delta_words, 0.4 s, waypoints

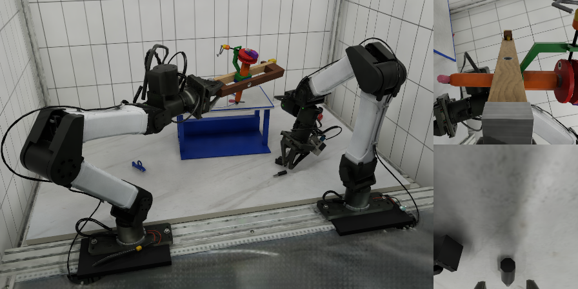R 224 651 1041, -29 95 -14, 45 1 -89, 28. L 3 382 988, 72 -1 69, 17 -97 -18, 24. Camera 685, 0 49 87, 100 0 0

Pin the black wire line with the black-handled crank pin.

R left 5 down 18 near 5 ccw 1 open 1 L right 0 close 24
